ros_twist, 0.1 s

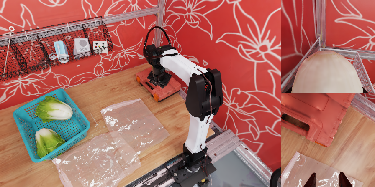R 365 -359 171, 15 -26 -95, -86 -52 0, 35. L 556 538 454, 98 18 -5, 18 -98 2, 71. Camera -88 2 742, 59 -32 -75, -47 -88 1

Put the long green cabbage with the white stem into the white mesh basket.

right_twist: {linear: {x: 0.000, y: 0.000, z: 0.000}, angular: {x: 0.00, y: 0.00, z: 0.00}}
right_gripper: {position: 0.036}
left_twist: {linear: {x: -0.009, y: -0.006, z: -0.024}, angular: {x: -0.05, y: 0.17, z: 0.00}}
left_gripper: {position: 0.067}
